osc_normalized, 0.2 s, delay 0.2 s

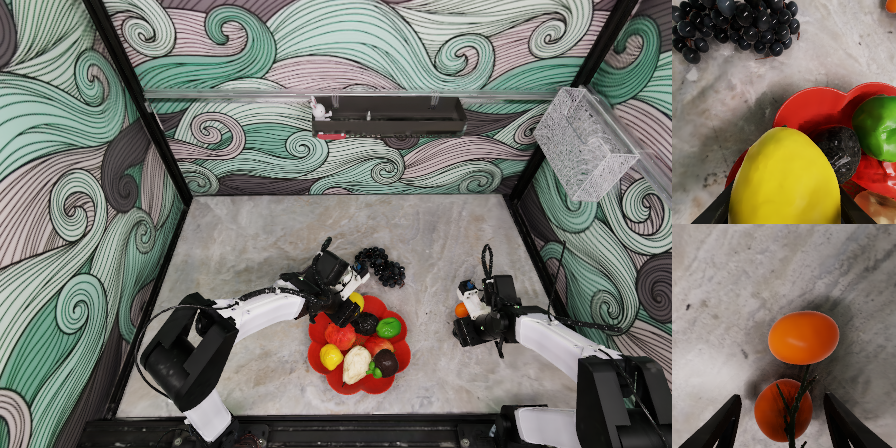R 251 -283 21, 33 9 -94, 27 -96 0, 68. L 291 28 74, 28 -46 -84, -77 -63 9, 61. Camera -119 59 883, 64 0 -76, 0 -100 0

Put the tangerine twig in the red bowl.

[0.000, 0.000, 0.000, 0.000, -0.003, 0.000, 0.43, 0.006, 0.002, 0.000, 0.005, -0.013, 0.000, -0.56]
